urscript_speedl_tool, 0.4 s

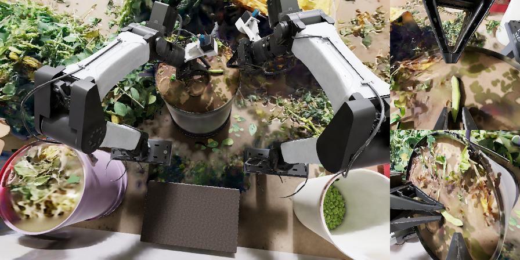R 77 566 336, -67 73 11, 74 65 18, 1. L 6 590 334, 78 63 -3, -3 -1 -100, 20. Camera 923, -5 97 24, 100 5 0

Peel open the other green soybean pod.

speedl(in_tool([0.000, -0.014, 0.018, 0.00, 0.00, 0.00]), a=5) # right
rq_move(250) # right
speedl(in_tool([-0.006, -0.002, 0.005, 0.00, 0.00, 0.00]), a=5) # left
rq_move(203) # left
